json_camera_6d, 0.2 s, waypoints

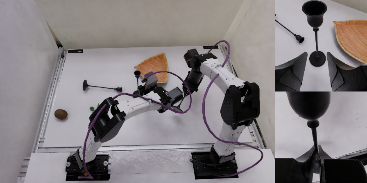R 263 10 892, 6 45 89, 83 47 -29, 6. L 24 -25 854, -49 -62 60, 86 -47 22, 44. Camera 888, -2 -50 -87
{"right": {"position": [0.263, 0.010, 0.892], "rotation": [0.550, -0.758, 0.350, 0.833, 0.470, -0.292], "gripper": 0.006}, "left": {"position": [0.024, -0.025, 0.854], "rotation": [-0.146, -0.626, -0.766, 0.857, -0.468, 0.218], "gripper": 0.044}}

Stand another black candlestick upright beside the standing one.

{"right": {"position": [0.250, -0.006, 0.893], "rotation": [0.548, -0.820, 0.163, 0.815, 0.481, -0.322], "gripper": 0.000}, "left": {"position": [-0.018, -0.016, 0.828], "rotation": [-0.164, -0.635, -0.755, 0.814, -0.519, 0.260], "gripper": 0.045}}
